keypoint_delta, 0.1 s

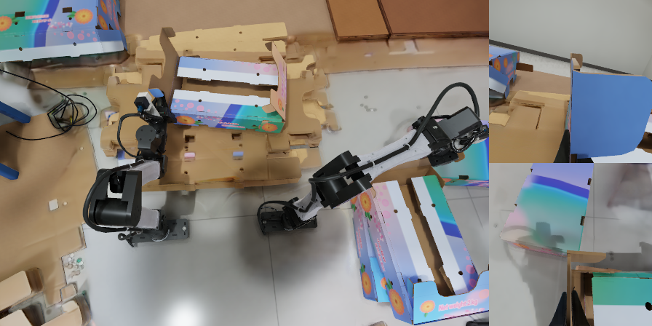R 615 742 327, 70 71 9, 15 -3 -99, 3. L -253 773 537, 3 -15 99, 97 -25 -6, 3. Camera 1017, 3 93 36, 100 -3 0

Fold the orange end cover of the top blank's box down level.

R495502491498500505497502514 L499498500494502500502500499
